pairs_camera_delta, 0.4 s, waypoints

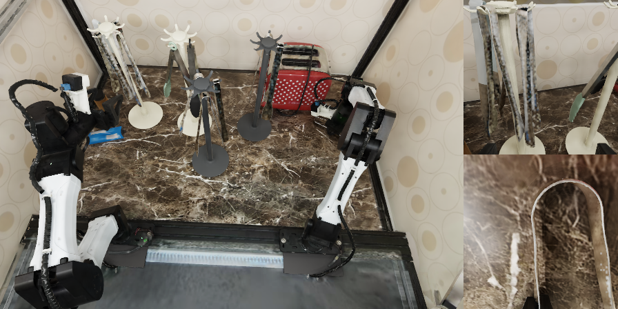R 397 -91 1023, -4 46 89, 64 -67 38, 3. L -342 -159 695, 28 -76 58, 96 26 -13, 73. Camera 862, 2 -48 -88

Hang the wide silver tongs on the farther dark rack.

R: position x=-19 y=-37 z=-70 rotation rx=+6.3 ry=+1.3 rz=+3.3 grip=-3 | L: position x=+0 y=+0 z=+0 rotation rx=+0.0 ry=+0.0 rz=+0.1 grip=-1
